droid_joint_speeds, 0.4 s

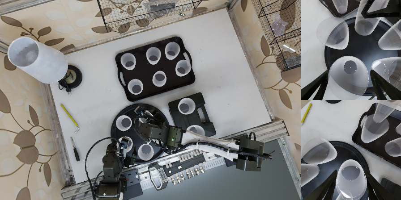R joints 62 108 76 -24 19 25, 276 83 111, 54 32 -78, 50 -87 -1, 62. L joints -17 30 20 -43 11 16, 171 222 90, 51 -34 -79, -58 -81 -3, 94. Camera 254 64 974, 11 -3 -99, -29 -96 0

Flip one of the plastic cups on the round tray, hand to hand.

[0.01, 0.15, 0.02, 0.03, 0.02, 0.00, 0.77, 0.01, 0.18, -0.04, 0.10, 0.01, 0.01, 0.00]
